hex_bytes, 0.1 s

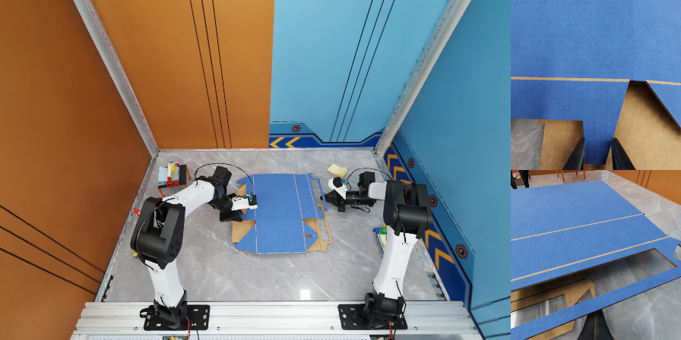R 279 848 569, -88 38 27, 30 1 95, 0. L -71 823 467, 46 89 2, 5 0 -100, 25. Camera 875, -1 76 65, 100 1 0

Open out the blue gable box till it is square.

8048017FE800800800FFF800800800800800800D6A
